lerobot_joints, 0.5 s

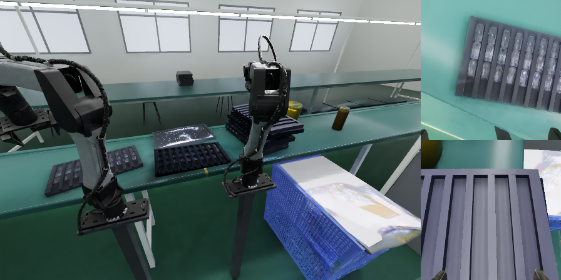R joints -22 69 69 -64 38 53, 206 -445 241, 9 -70 -71, -99 -11 -2, 68. L joints 56 77 82 -74 15 26, 195 462 235, 40 14 -91, 45 -89 7, 93. Camera -446 49 509, 83 -25 -50, -28 -96 0
{"right_j1.pos": -21.5, "right_j2.pos": 69.4, "right_j3.pos": 69.3, "right_j4.pos": -63.8, "right_j5.pos": 38.1, "right_j6.pos": 53.3, "right_grip.pos": 73, "left_j1.pos": 56.1, "left_j2.pos": 77.3, "left_j3.pos": 82.0, "left_j4.pos": -74.3, "left_j5.pos": 14.9, "left_j6.pos": 25.6, "left_grip.pos": 100}

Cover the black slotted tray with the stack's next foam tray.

{"right_j1.pos": -21.5, "right_j2.pos": 69.4, "right_j3.pos": 69.3, "right_j4.pos": -63.9, "right_j5.pos": 38.0, "right_j6.pos": 53.3, "right_grip.pos": 73, "left_j1.pos": 56.1, "left_j2.pos": 75.3, "left_j3.pos": 84.6, "left_j4.pos": -68.2, "left_j5.pos": 15.7, "left_j6.pos": 23.0, "left_grip.pos": 100}
